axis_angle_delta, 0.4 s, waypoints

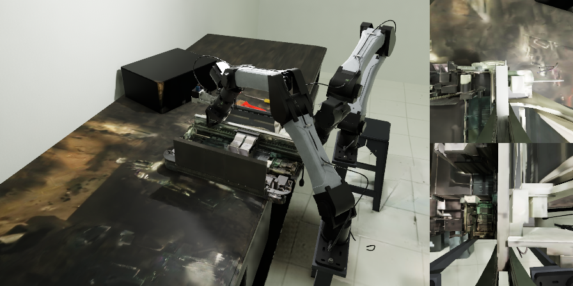R 134 -59 89, 47 -1 -88, -7 -100 -2, 14. L 475 -91 87, 47 -9 -88, -10 -99 4, 12. Camera 57 946 736, 30 -78 -55, -93 -36 0

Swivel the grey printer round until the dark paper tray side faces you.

right position: 2.0 -0.7 2.7; rotation: 0.56 -0.52 0.65 8.5; gripper: 0.0
left position: 2.1 4.0 2.7; rotation: 0.16 -0.37 0.92 9.0; gripper: 0.0
